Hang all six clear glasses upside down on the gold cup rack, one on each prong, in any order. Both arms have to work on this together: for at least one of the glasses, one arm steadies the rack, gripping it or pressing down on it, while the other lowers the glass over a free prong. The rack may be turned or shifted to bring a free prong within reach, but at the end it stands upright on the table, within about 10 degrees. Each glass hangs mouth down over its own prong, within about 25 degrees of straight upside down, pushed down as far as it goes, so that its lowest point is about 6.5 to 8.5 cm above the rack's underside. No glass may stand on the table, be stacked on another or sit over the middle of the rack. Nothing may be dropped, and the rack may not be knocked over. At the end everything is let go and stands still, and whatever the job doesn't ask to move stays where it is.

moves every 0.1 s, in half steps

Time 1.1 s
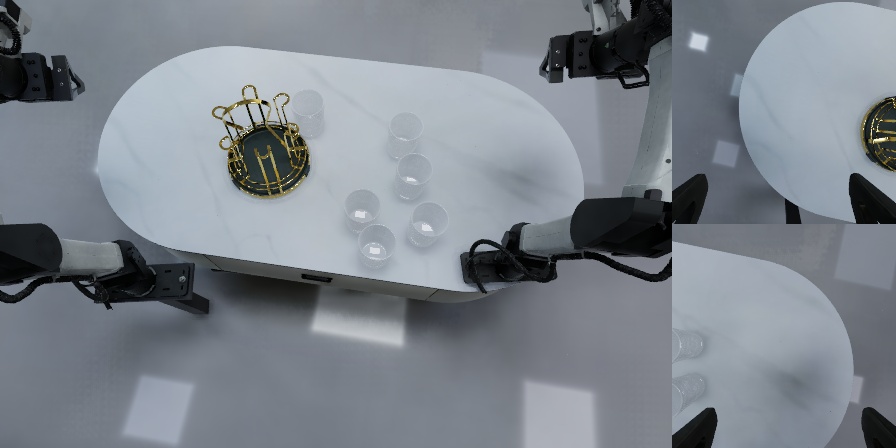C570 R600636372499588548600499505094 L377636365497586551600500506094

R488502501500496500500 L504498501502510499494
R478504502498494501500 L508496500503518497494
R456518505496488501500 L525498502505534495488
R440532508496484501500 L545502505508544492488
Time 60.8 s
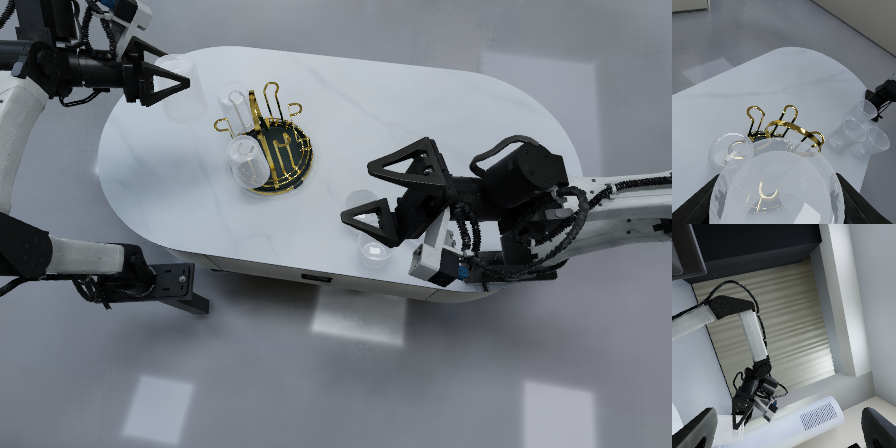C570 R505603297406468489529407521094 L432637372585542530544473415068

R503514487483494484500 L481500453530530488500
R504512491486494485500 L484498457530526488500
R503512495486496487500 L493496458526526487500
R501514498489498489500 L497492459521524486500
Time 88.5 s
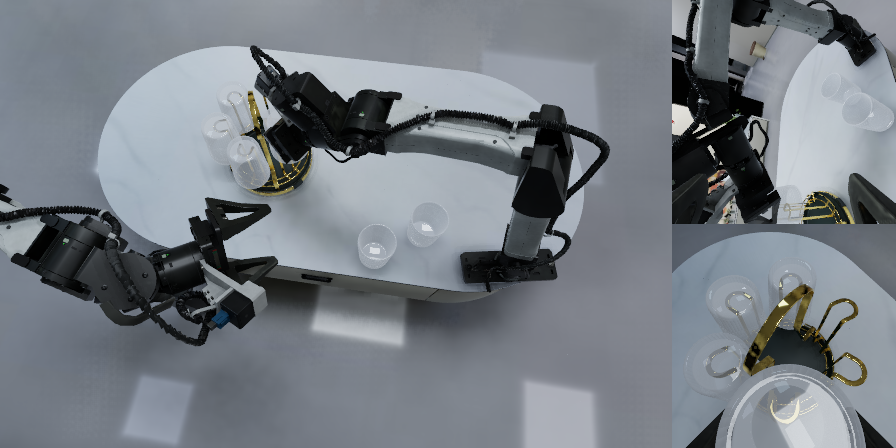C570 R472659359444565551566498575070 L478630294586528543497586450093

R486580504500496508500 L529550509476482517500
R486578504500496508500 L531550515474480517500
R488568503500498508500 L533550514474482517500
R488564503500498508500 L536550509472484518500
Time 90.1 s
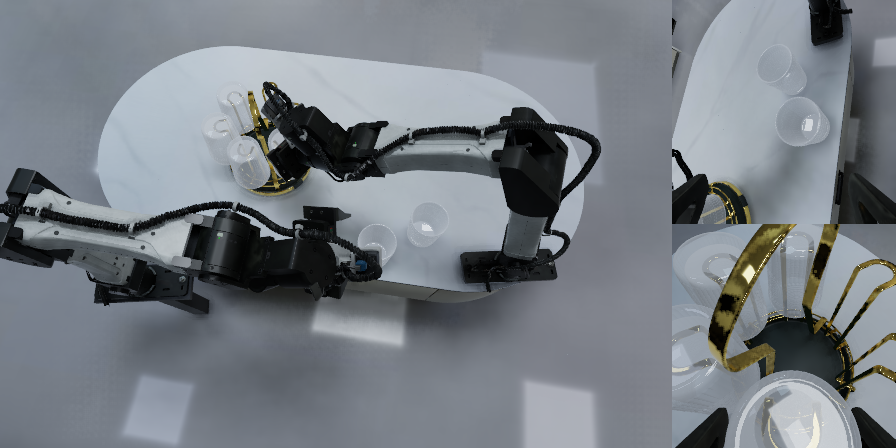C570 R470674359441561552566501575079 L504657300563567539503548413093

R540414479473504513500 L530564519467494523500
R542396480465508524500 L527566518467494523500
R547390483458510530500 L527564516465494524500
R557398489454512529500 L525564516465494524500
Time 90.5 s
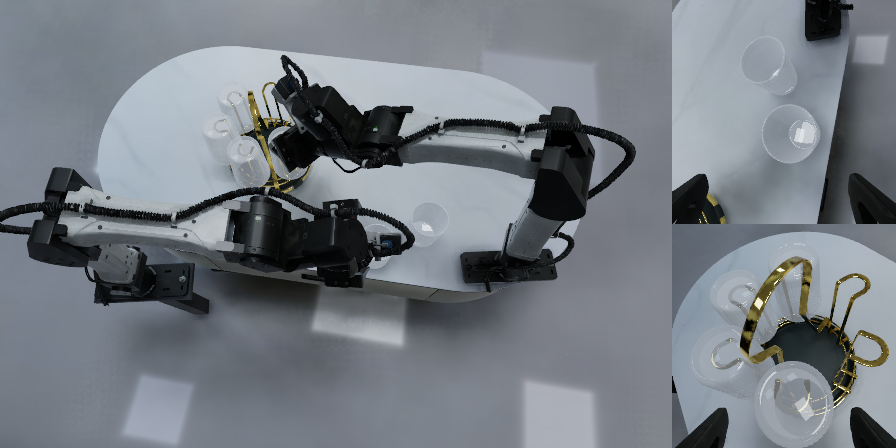C570 R475660357435561546568519570079 L512665304557577530505533406093

R547432492461508519500 L509552510473498522500
R548434487463506518515 L504550509475498521500
R549430483461504519515 L502550508473498522500
R547436483465504516508 L506546509476498519500
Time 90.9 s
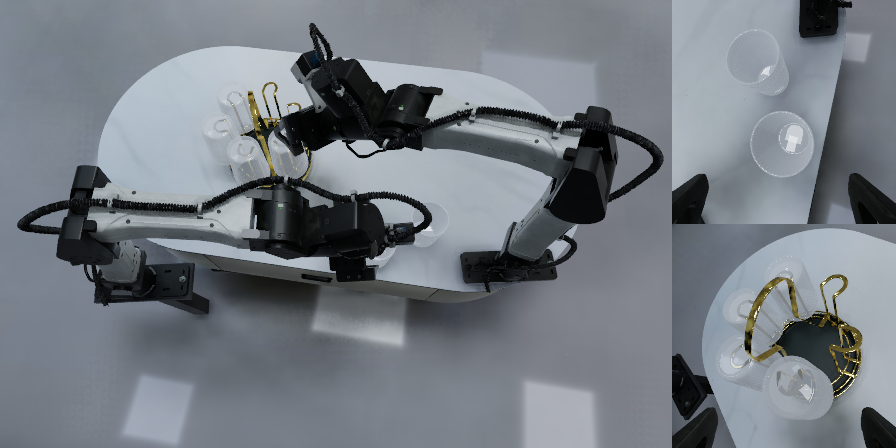C570 R480652358432561540570537562093 L516669306553581523507523403093

R552416486464506520500 L504552514475496521500
R554410486462506522500 L499554513473496522500
R552422484465504517500 L498546509475498521500
R556418485464504520500 L494548508475498521500
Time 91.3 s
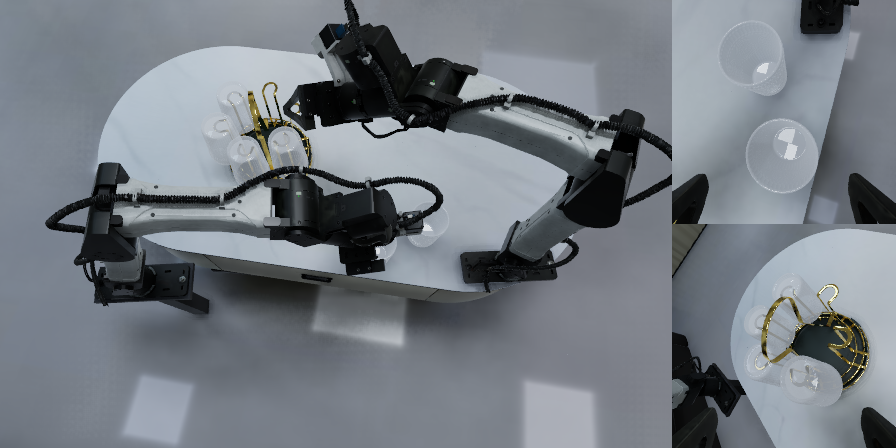C570 R486641359427558536567553551093 L519673308550585517510514402093

R559418482462504520500 L489546507473498522500
R555426481465504517500 L489544505475498521500
R556420479464504520500 L485542504477498521500
R556418477462504520500 L482542501480498520500
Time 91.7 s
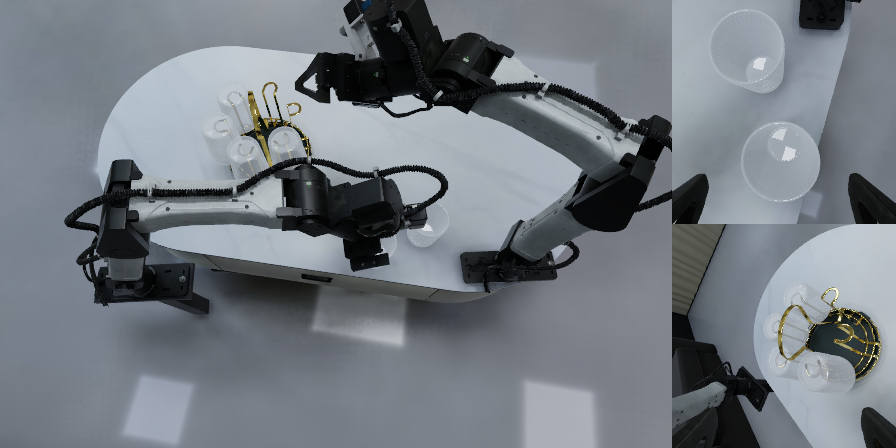C570 R492630360423555531563567539093 L520676310547588511512506401093

R554428477463502518500 L481538499482500519500
R552432478465504517500 L483532498486500516500
R547440473467502517500 L484530500488500516500
R542446472469500515500 L482526501490502515500
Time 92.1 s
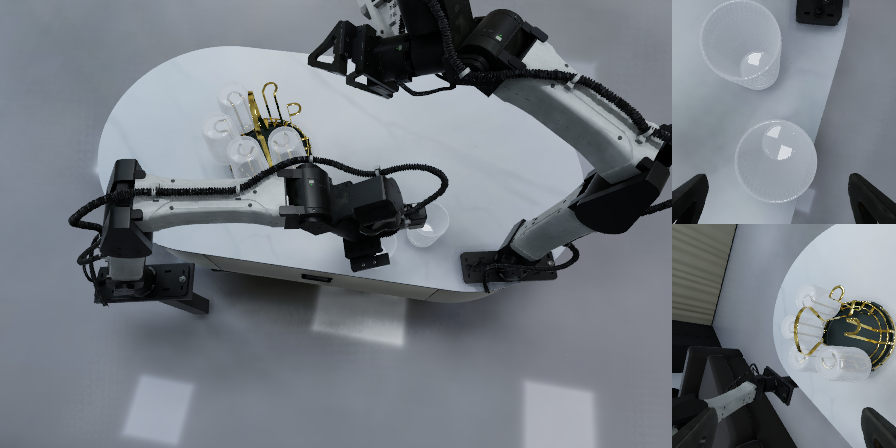C570 R497622361419551528558577526093 L520677309546588508512503401093

R538450473473500513500 L482526503491502515500
R533460475480498510500 L482526503491502515500
R530466473480498510500 L485524504493502514500
R528468474480500510500 L487518499497502511500
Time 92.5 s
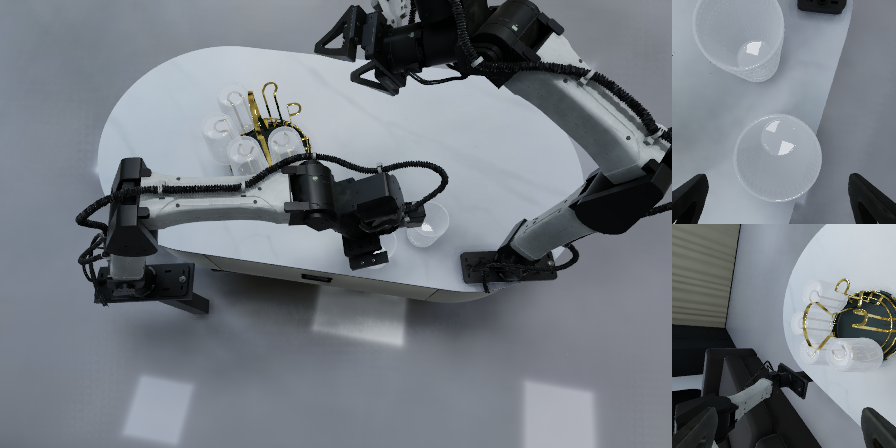C570 R499618360417550525554582517093 L518680310542591505513500401093

R529464476480500511500 L491508496498502507500
R529460476481500513500 L495502495
R531456477483500513500
R529460478487500512500
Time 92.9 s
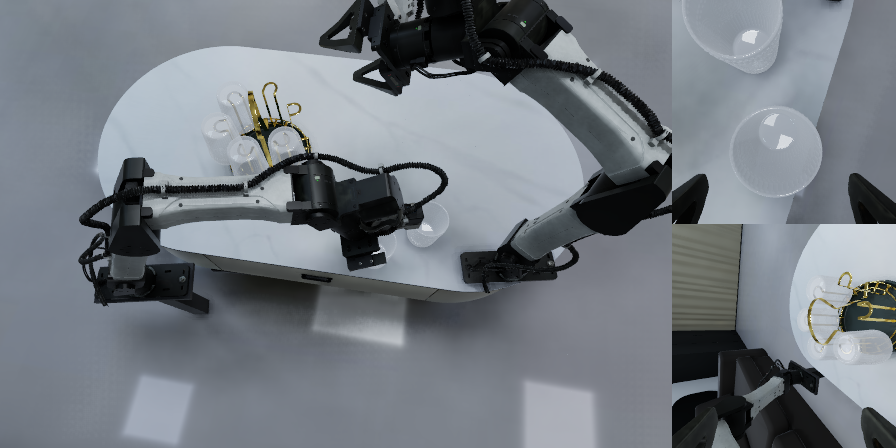C570 R500616361415548524551586509093 L517680310539592504512499401093

R524464475483500513500 L502496499
R522468473479502516500
R519472476483500513500
R516478481488498509500
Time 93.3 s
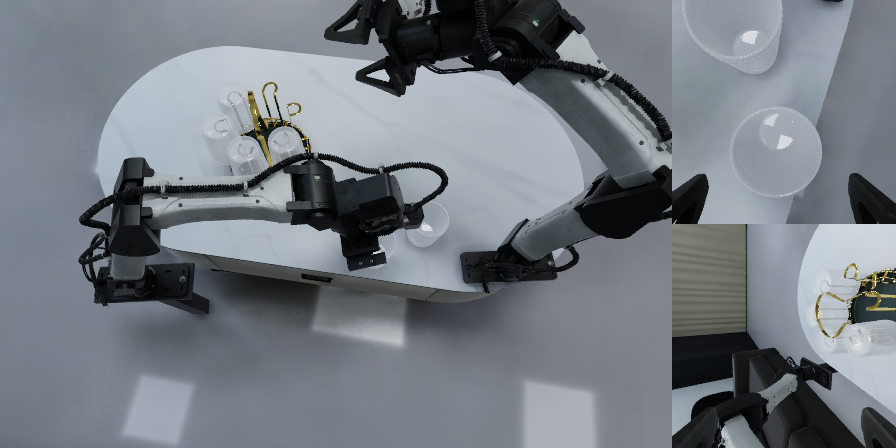C570 R501613359414545523547588502093 L517680310539592504512499401093

R512484484493496506500
R513488486495496505500
R511488487
R511488487
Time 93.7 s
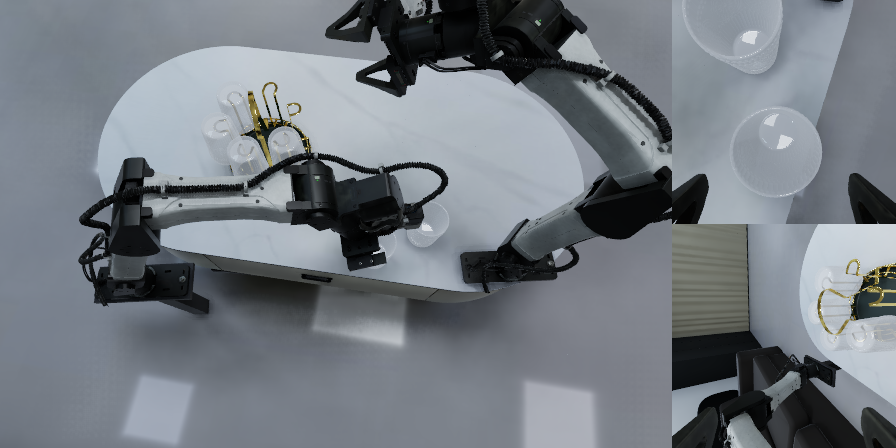C570 R502612359413544522545589500093 L517680310539592504512499401093

R511490489
R508494490
R505500495
R501506498
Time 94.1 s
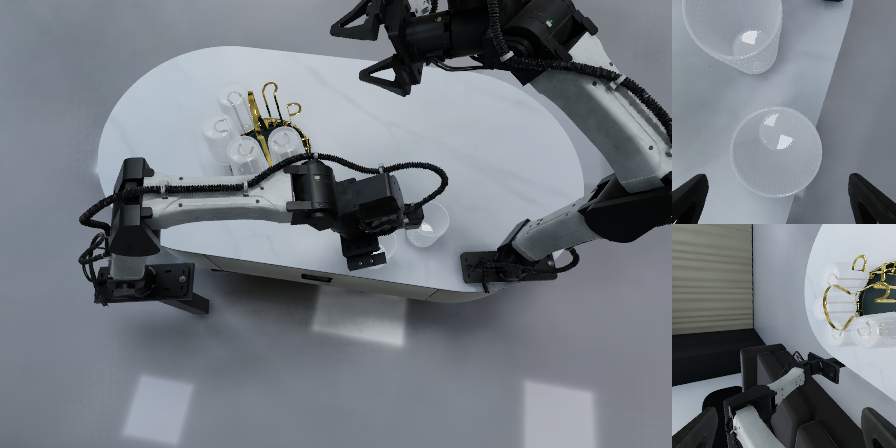C570 R503610357412542520543590501093 L517680310539592504512499401093

R500508500
R501506502
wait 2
L512514505501500498500
L522530511501500496500
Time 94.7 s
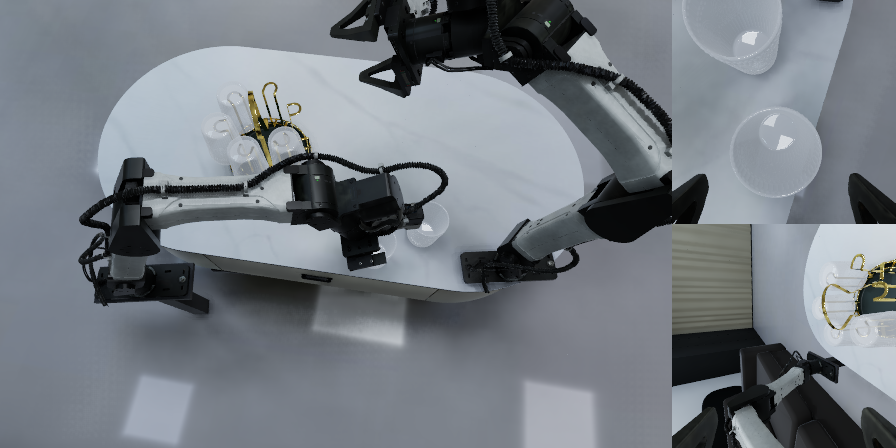C570 R503611357412543520543590500093 L518680310540591504512499401093

L523554510
L523578508
L515596509
L510598508
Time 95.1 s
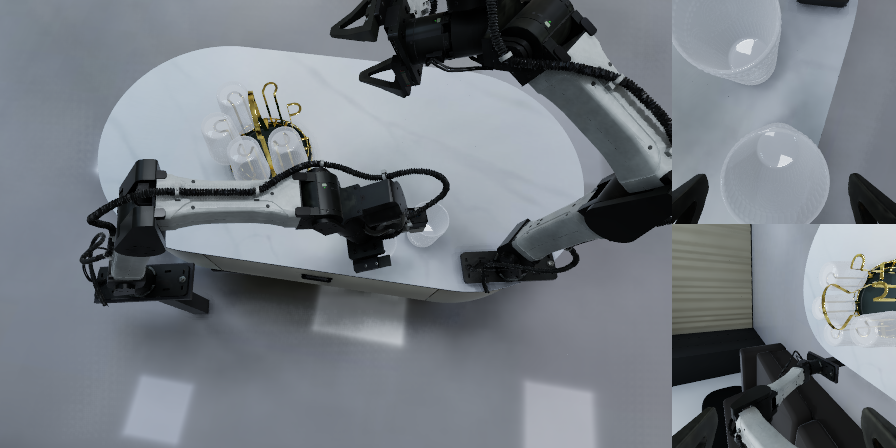C570 R503611357412543520543590500093 L521687310542591504511500401093

L508578506
L506560507
L504542507501498502494
L500536506501498502494
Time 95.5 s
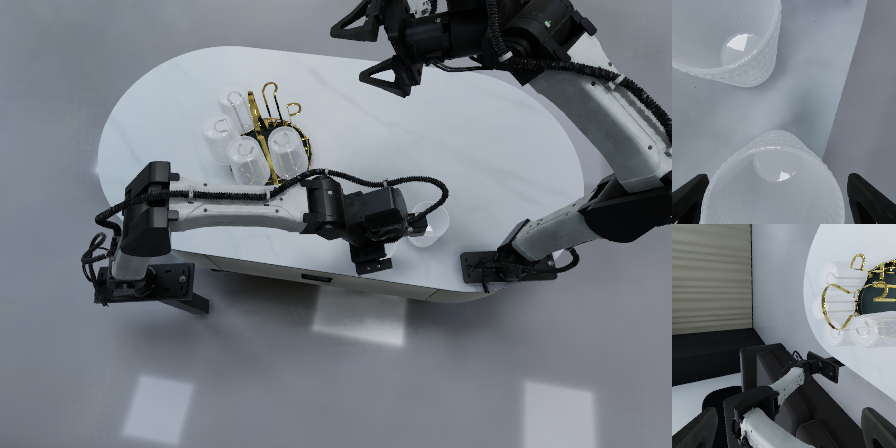C570 R503611357412543520543590500093 L522692310543590504511500401090

L495536505499498504488
L493536504500498506488
L491536504500498506488
L491536504500498506488
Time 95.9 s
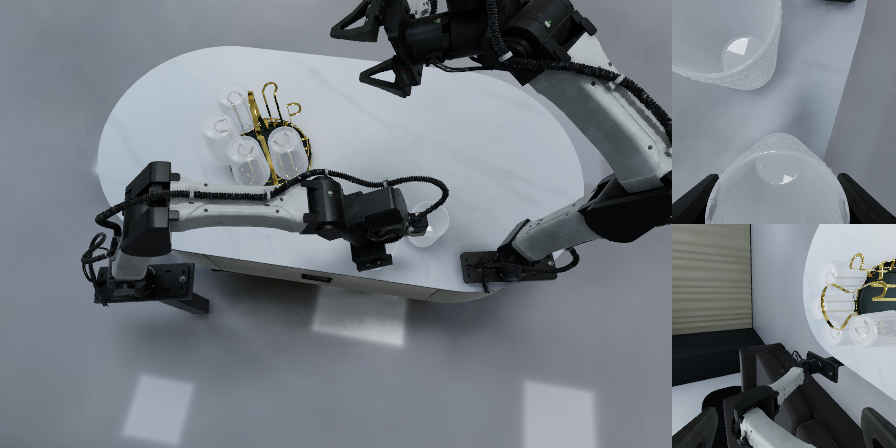C570 R503611357412543520544590500093 L523692310544590505511500401078

L490536503498498507488
L486536502498498509494
L484536502499498511494
L484534502499498511494
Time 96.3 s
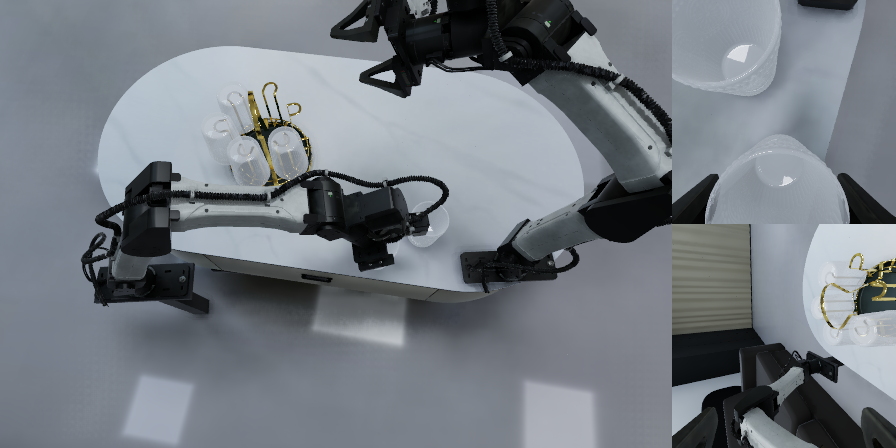C570 R503611357412543520544590500093 L524692310546589505511500401078

L482536503499498511504
L482534503499500511500
L482534501497498513500
L478520502497498513500
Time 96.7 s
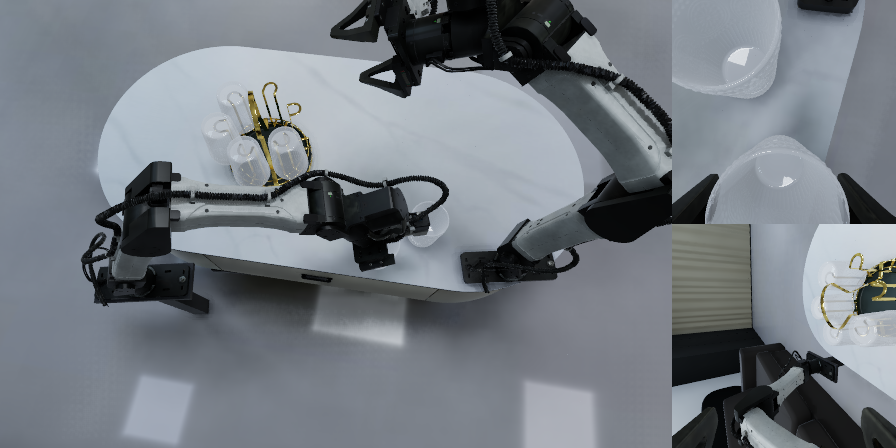C570 R503611357412543520544590500093 L524692310547588505511499401078

L478504502497500513500
L473480507508500508500
L470456512519500503500
L453432525532500498500
L437408537547500492500
L430384550556500485500
L439360551560502476500
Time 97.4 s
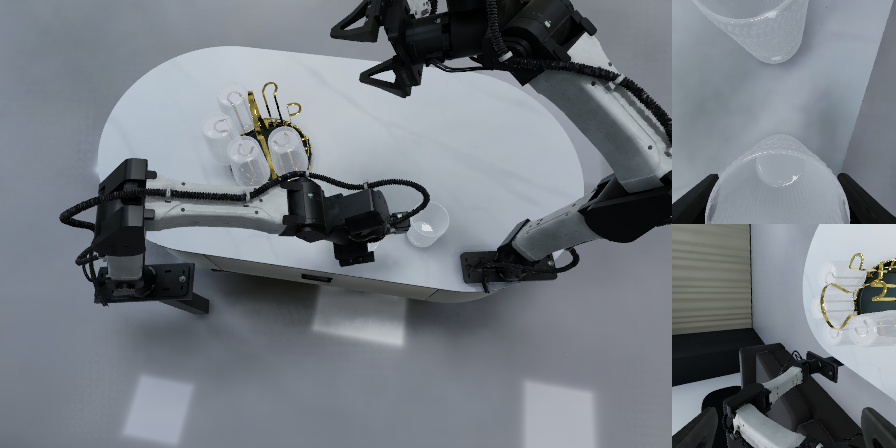C570 R503611357412543520544590500093 L512691315541589518510516402078

L475362538546504471500
L491336536547504459500
L517344524536504455500
L501334529543504453500
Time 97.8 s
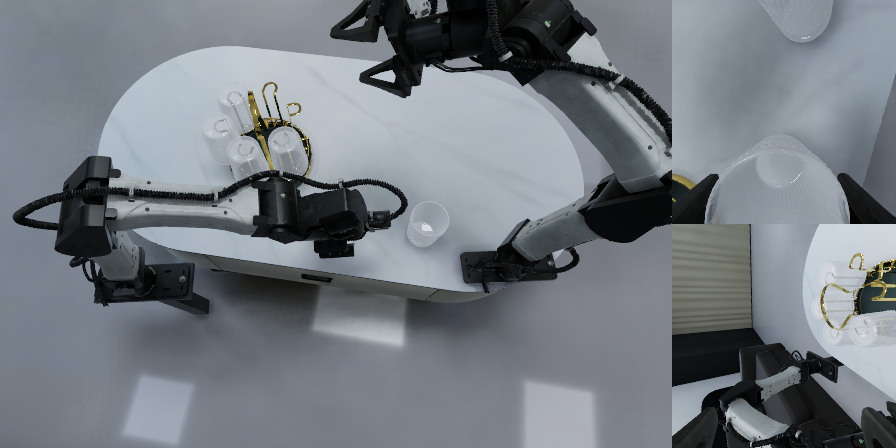C570 R503611357412543520544590500093 L505685320543585531507531405078

L510350522534502458500
L499336527542502454500
L510348522534502456500
L499334527543502453500
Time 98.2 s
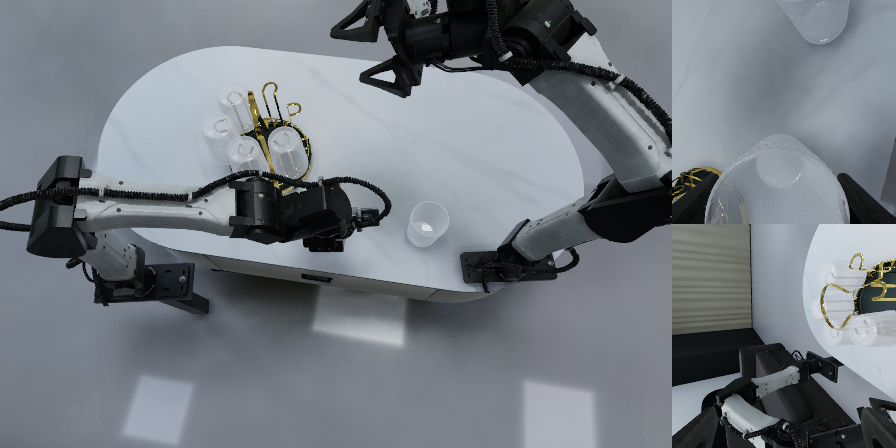C570 R503611357412543520544590500093 L501679322547579540506542409078

L510346520536502455500
L500332525543502451500
L507344519535500453500
L512356513527498455500
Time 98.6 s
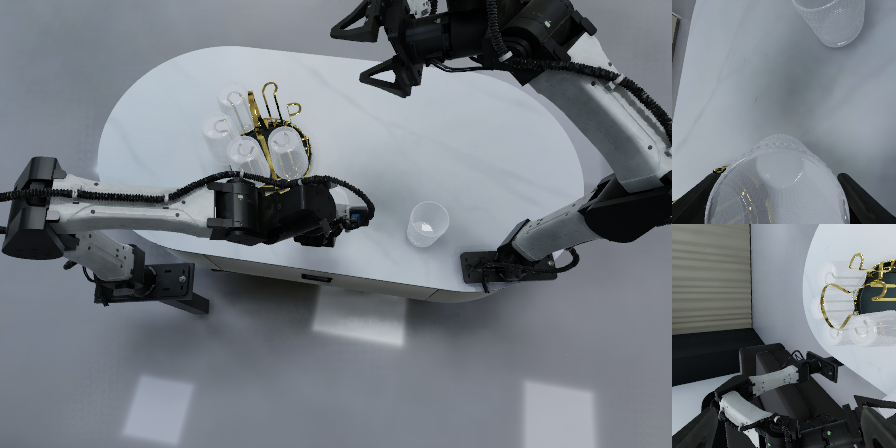C570 R503611357412543520544590500093 L498673325552572547505553415078

L505342519535500453500
L508352514529500455500
L495334520541500452500
L504338515533498452500
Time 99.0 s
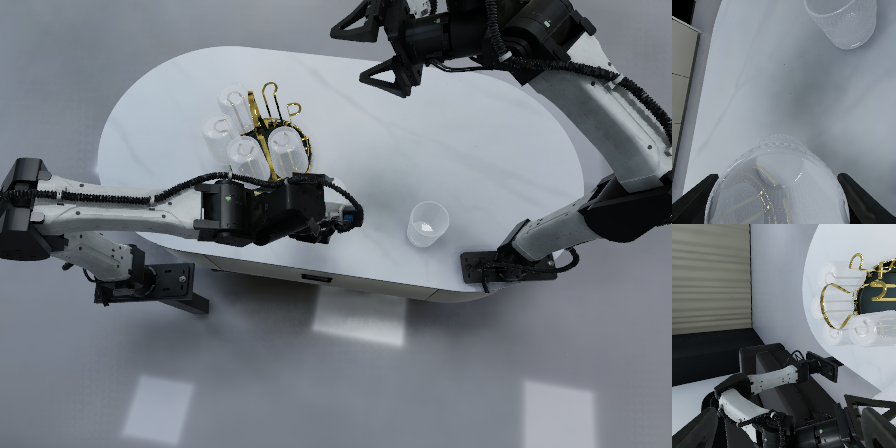C570 R503611357412543520544590500093 L497669326555565552504560420078

L507350513527496454500
L500338516534498450500
L502348514531498452500
L501354510525496454500
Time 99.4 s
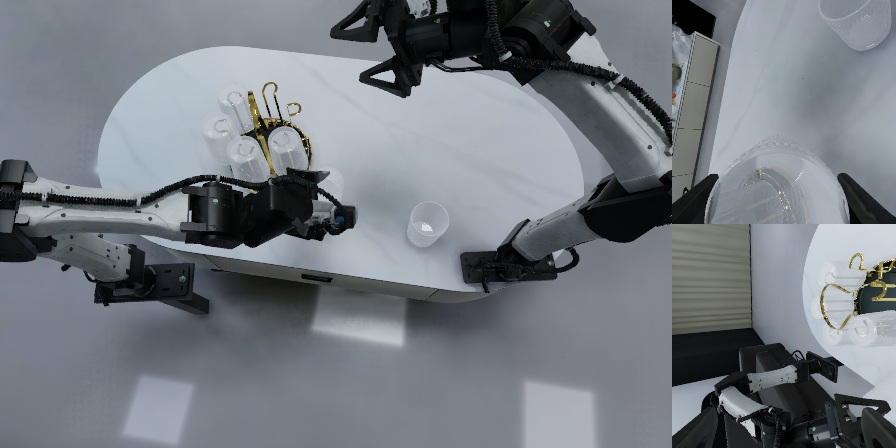C570 R503611357412543520544590500093 L495666328558559556504567426078

L510356508519496454500
L501342510528498451500
L498346509526498452500
L498350509523496453500
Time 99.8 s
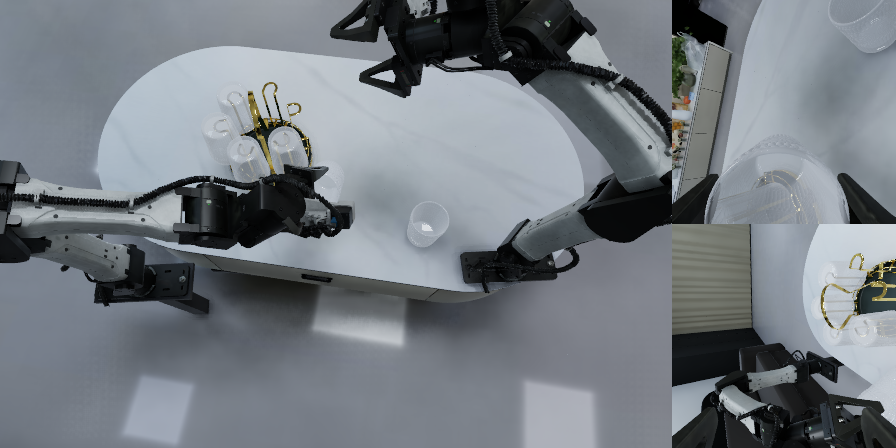C570 R503611357412543520544590500093 L495663329561553559504572431078

L504356507517494454500
L497342511528496451500
L494348510526496452500
L494350508525496452500
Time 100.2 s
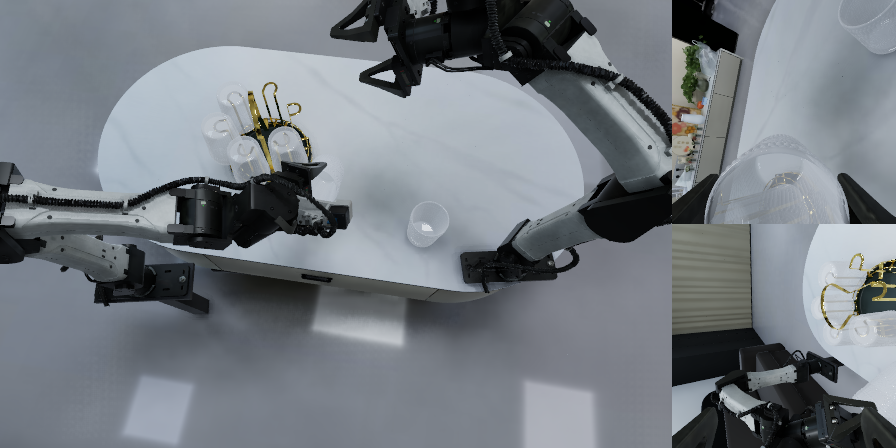C570 R503611357412543520544590500093 L494660330562549561504576435078

L499354504516494452500
L494340508527496447500
L491346506526496450500
L491350506522496451500
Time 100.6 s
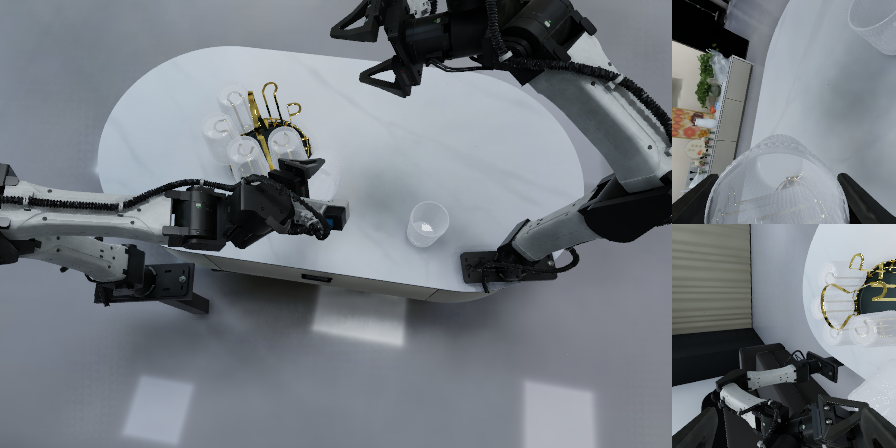C570 R503611357412543520544590500093 L494658330564544563505580440078

L495352505516496452500
L487338507527496447500
L487342507525496448500
L486346508522496449500
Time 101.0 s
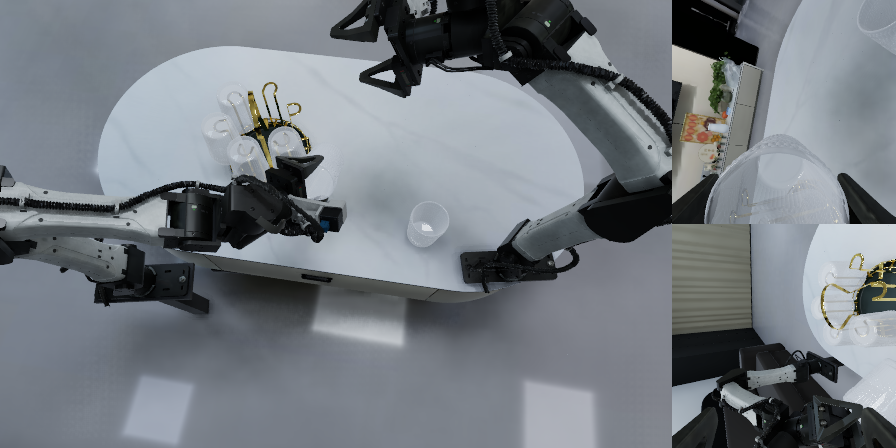C570 R503611357412543520544590500093 L493655331567537565506584445078

L491350504516494450500
L484338508525496446500
L482344509524496448500
L482348509520494449500
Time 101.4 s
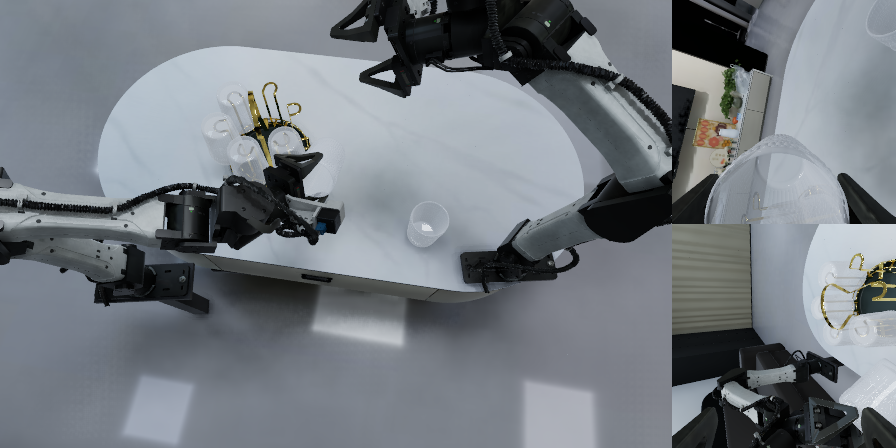C570 R503611357412543520544590500093 L493653331569532565507587451078

L487350506516494450500
L486354504512494451500
L477340508523496446500
L477344508523496446500
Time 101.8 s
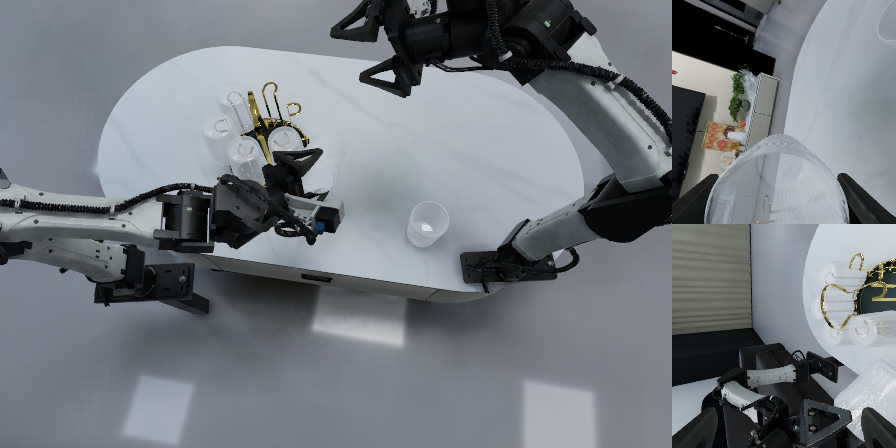C570 R503611357412543520544590500093 L493649331570526566510589455078

L479354508520496449500
L478358510526498452500
L475358515537498453500
L470350518546500448500
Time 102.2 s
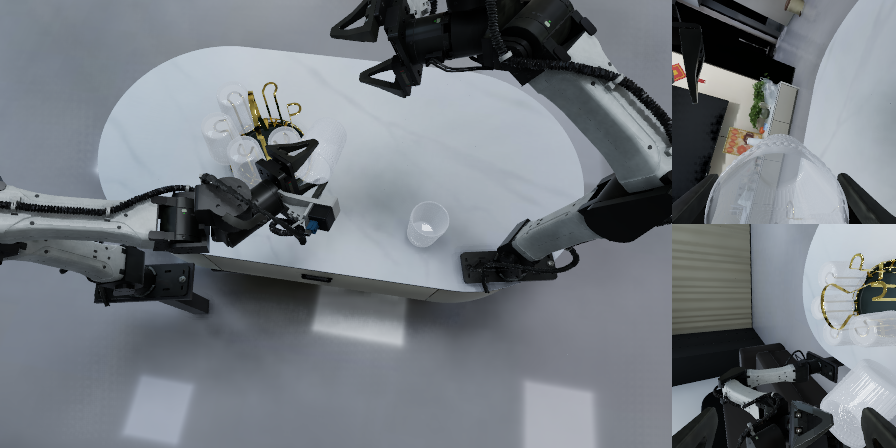C570 R503611357412543520544590500093 L493643333572514568515593466078

L473354513538500449500
L475342509541504446500
L479352499532506450500
L479356499536508449500
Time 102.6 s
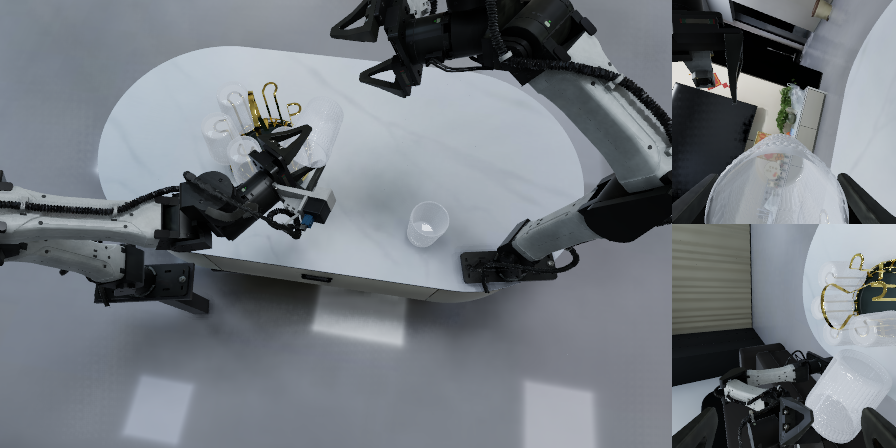C570 R503611357412543520544590500093 L491636336572498569522595480078

L482362501541510450500
L484372502543512451500
L488380501540512456500
L489392490531512461500
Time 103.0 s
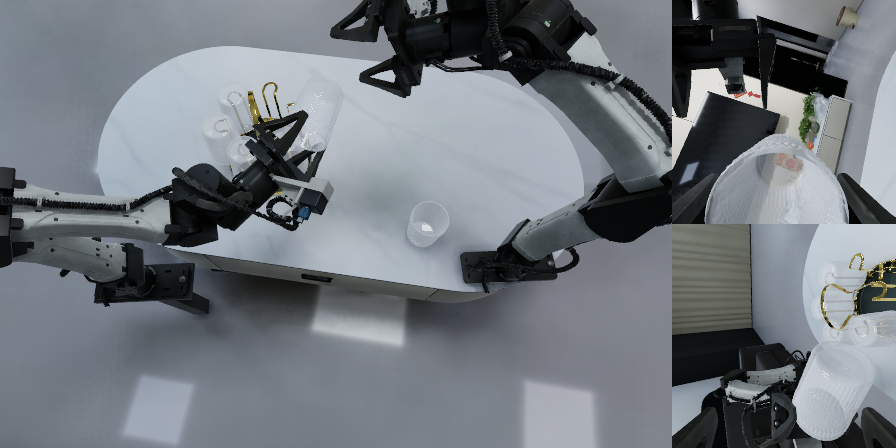C570 R503611357412543520544590500093 L491631340572483567529596493078

L487396483523512463500
L484402479517510464500
L485410481514510467500
L485418481513508470500
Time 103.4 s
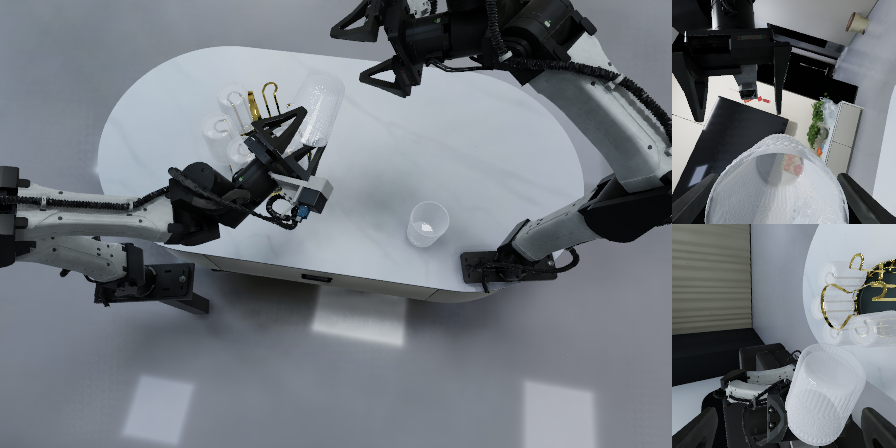C570 R503611357412543520544590500093 L491628339573478565532595496078

L485422483511508472500
L486426485509508473500
L484434488508506477500
L485442491507504480500
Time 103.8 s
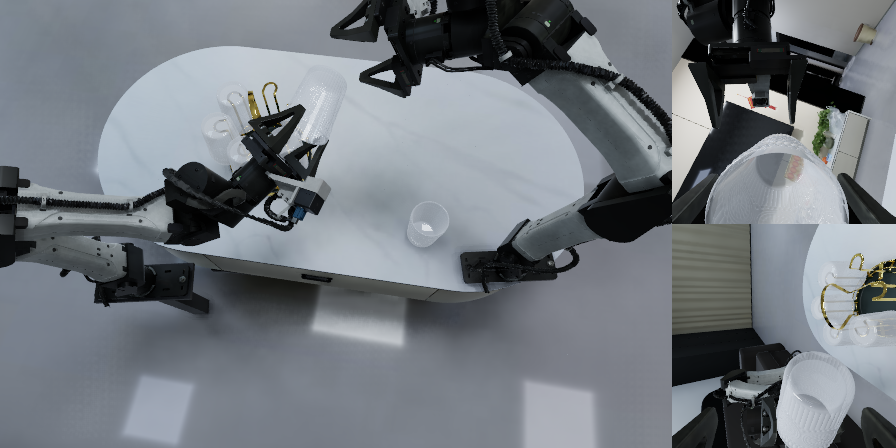C570 R503611357412543520544590500093 L491624338573472562537593498078

L486452495504502484500
L487460497503500487500
L490468501502498491500
L492480502500498494500
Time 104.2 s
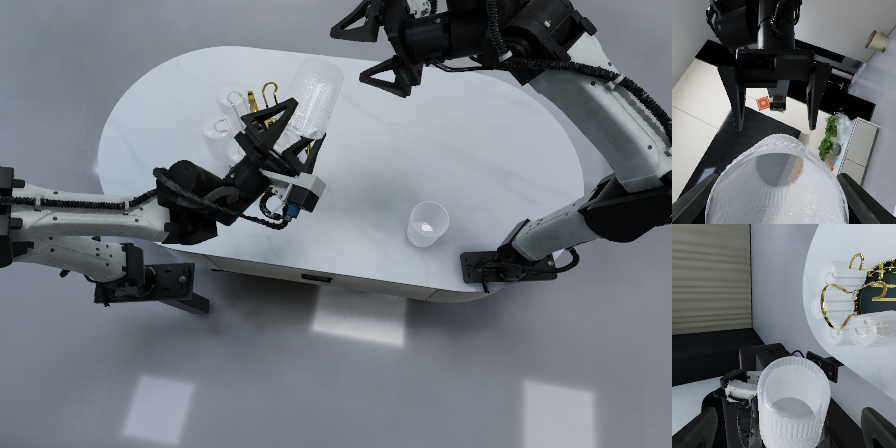C570 R503611357412543520544590500093 L490619337572466561543590499078

L499494502
L501506504
L503510503
L503510503
L503510503
L503510503
L503510503
L503510503
L503510503
L503510503
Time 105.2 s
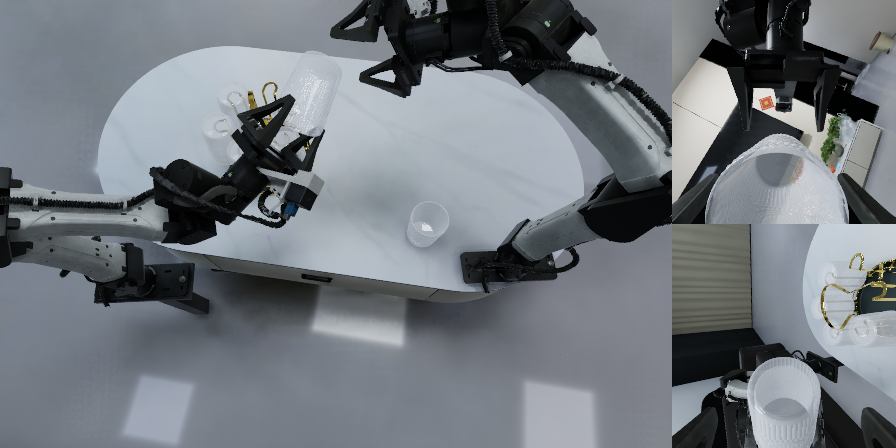C570 R503611357412543520544590500093 L489618337571465561544590500078

R486502516498498499500 L502510501
R471502532497496497500 L502508501
R461512519497496497500 L502508501
R461524492495494495500 L504508501
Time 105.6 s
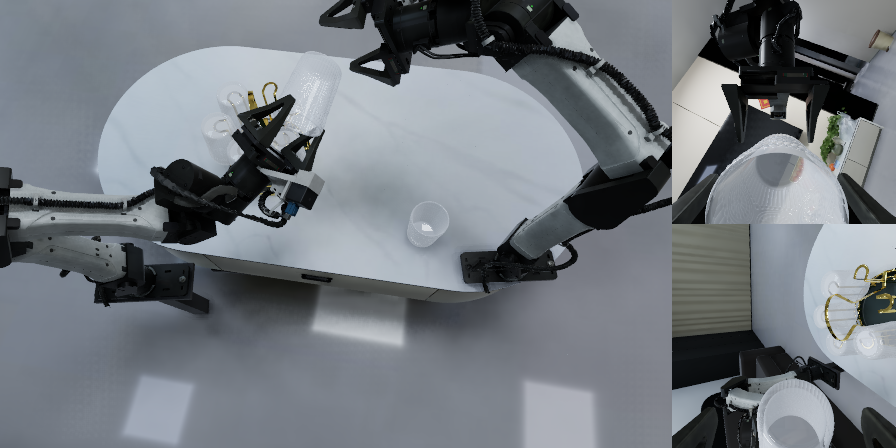C570 R499611362412543521544590500093 L489618337571466561544590500078

R462528465495494497500 L502504499
R455526454 L502504499
R452532459
R454528469
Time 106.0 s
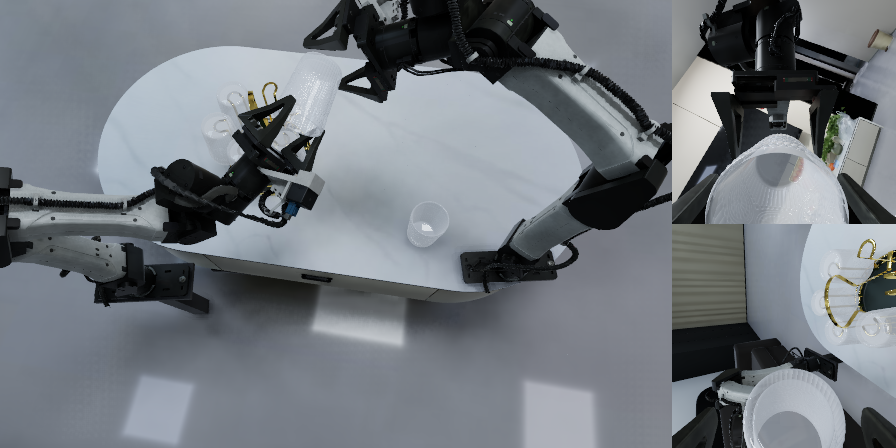C570 R493615356413546516547588500093 L489618337571466561543590500078

R464518481
R469512485
R477508492499504504494
R484508494499502504494
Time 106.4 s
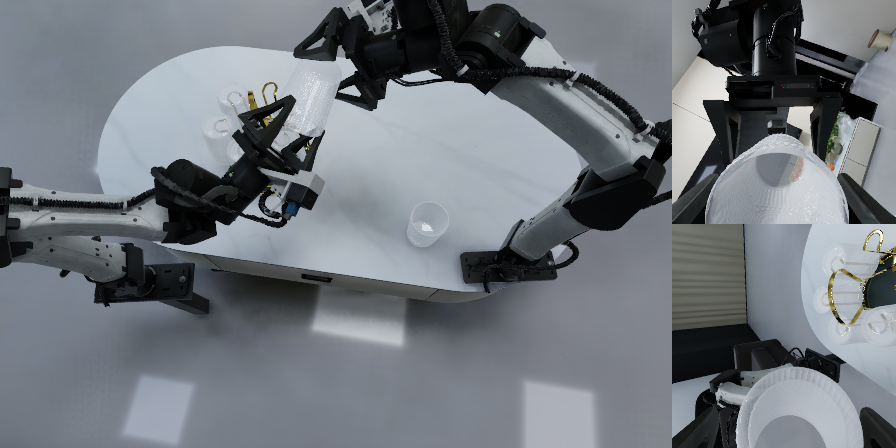C570 R490616354413546517547589500091 L489618337571466561543590500078

R488508495499502502488
R488510495499502502488
R490508494499500502488
R490508492499500502488
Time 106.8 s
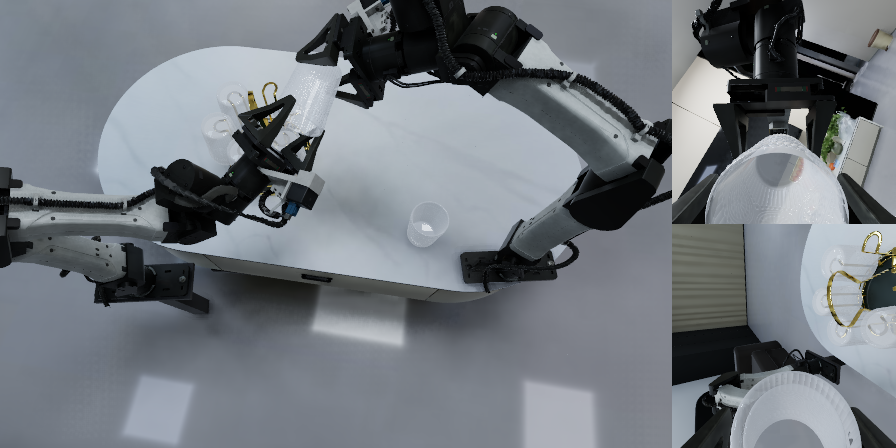C570 R490617354413546518547588499072 L489618337571466561543590500078

R492502492499500502488
R495496495501500504488
R497494495501498504488
R496494493501498504494
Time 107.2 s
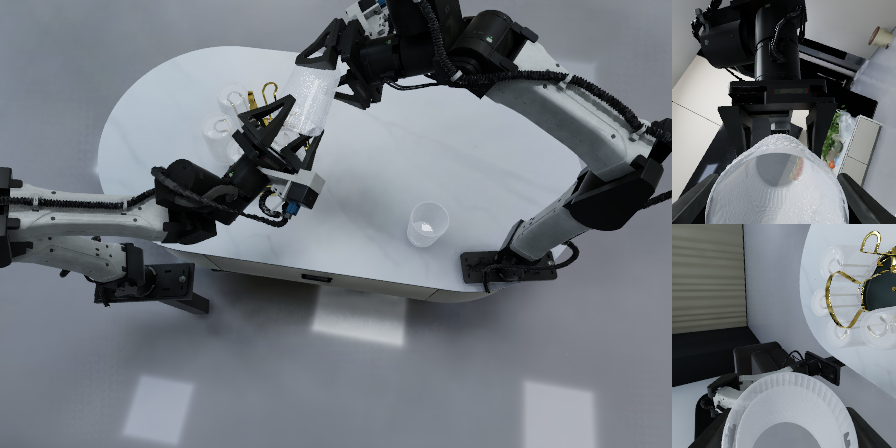C570 R489618354413546518547588499068 L489618338571466562543590500078

R498494492501498502494
R498494492501498502494 L503500497
R498494494501498502504 L503500497
R498494494 L503500497
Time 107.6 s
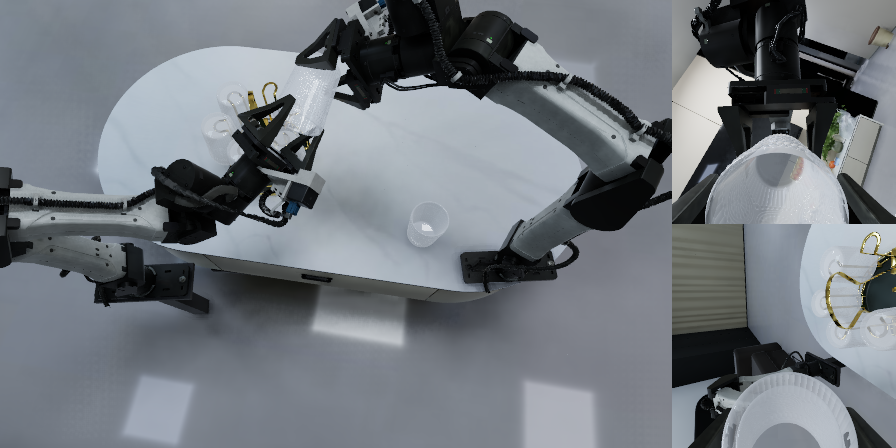C570 R489618354413546519546589499068 L489619338571466562543590500078

R498494494 L503500497
R498494494 L503500497500504500517
R498494494 L503500497500504500517
R499494498 L501504498501502502512
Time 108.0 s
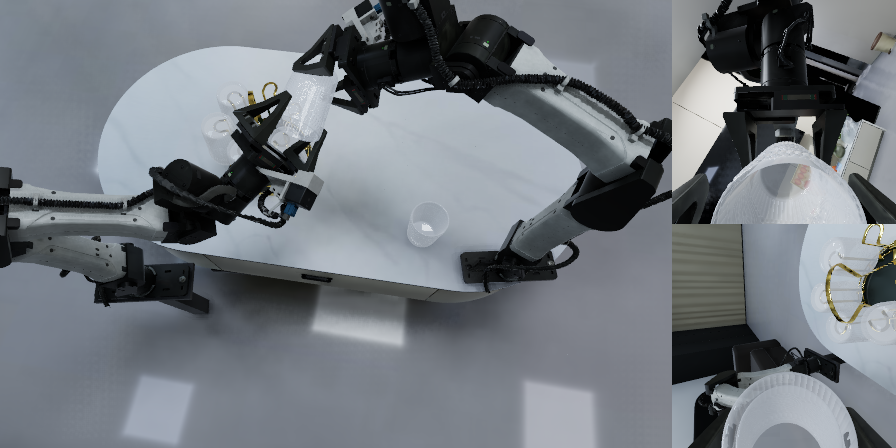C570 R488619352413546517547588499068 L489617337571464560545589500093

R504488509 L501512502
R513484527 L495518489497498505500
R519482539 L488520476497498505500
R521482546512494505500 L482526463489498507500
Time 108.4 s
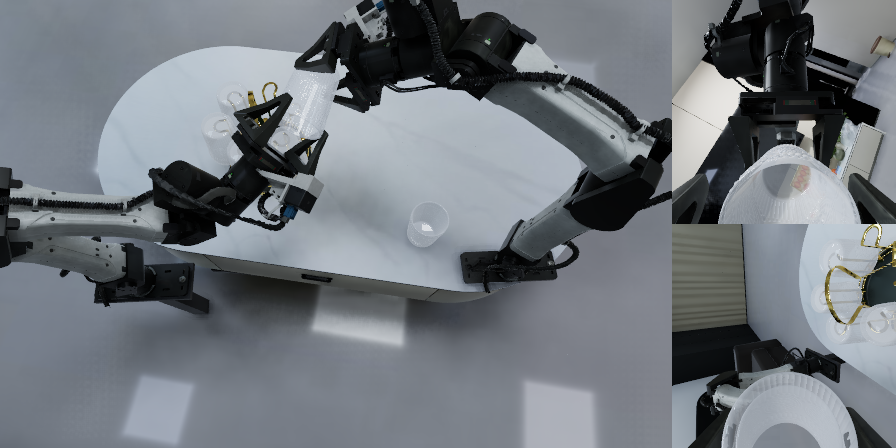C570 R490619355413546517546589498068 L490617335572464559545589500093

R517482547524486504500 L477532452482498509500
R508490537536474505500 L485544467470498510500
R498496532545466507500 L500562485457498516500
R494504531550462509500 L525586502448500522500
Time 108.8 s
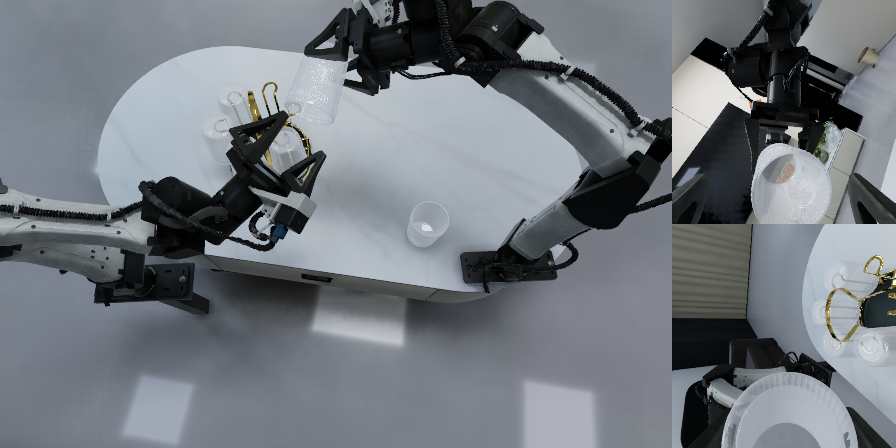C570 R492618360411542515544589514068 L490618328575470559545588487093

R492518531552462509500 L540592502446502523500
R490526532552462507500 L550588501445502519500
R488524532554462508500 L562600500443504519500
R488522534553462511500 L568614500444504523500
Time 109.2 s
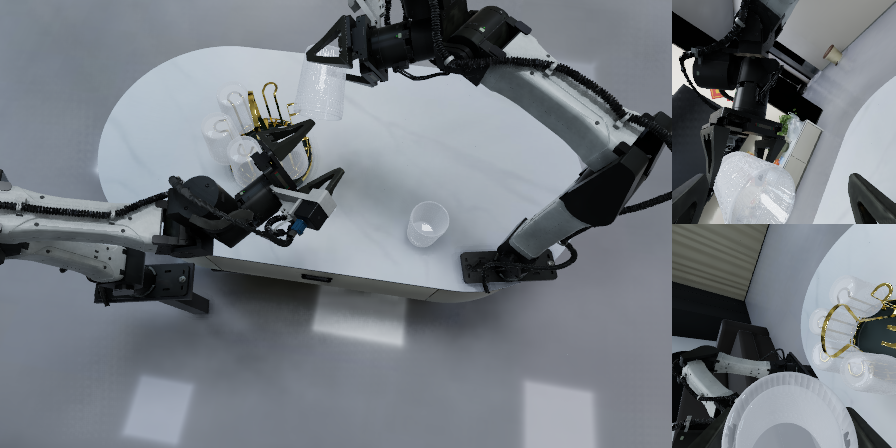C570 R492623364408538509538584539068 L498626328579489561540584464093

R490522534553462511500 L568614499444504523500
R493516527542470510500 L547592496457502518500
R492516525540470510500 L546586494458502515500
R492520523540468510500 L549588491458504515500
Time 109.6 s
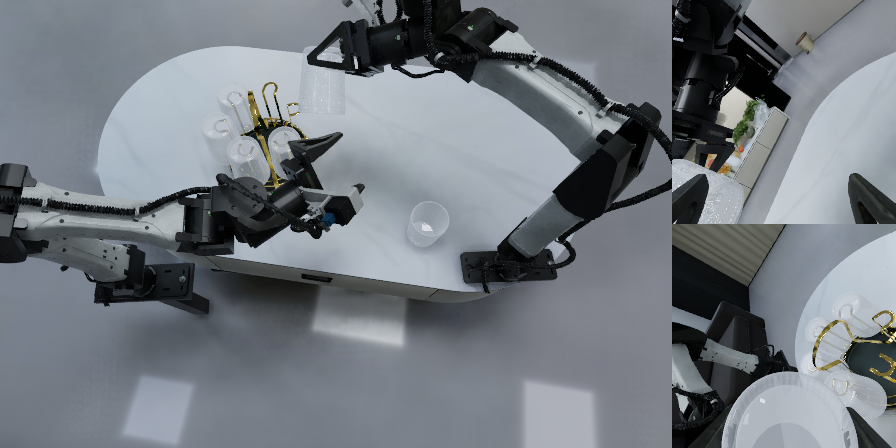C570 R491625368406533502528576558068 L507637328580505560535577446093

R494520522535472507500 L547576492464504514500
R495528526537472507500 L549584491462506514500
R495528526537472507500 L551588491458506515500
R496522524533474508500 L547578492464504514500
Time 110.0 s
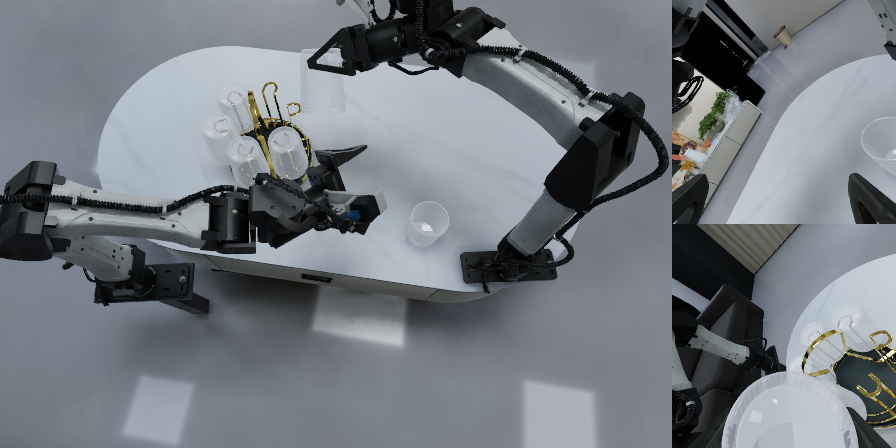C570 R490629370405531497520568571068 L515644326582516555532568434093

R496522526535474507500 L547584492460504515500
R497520528539472508500 L548588493459504517500
R498510523536474509500 L541578497465502516500
R496506526538472511500 L543586497461502517500
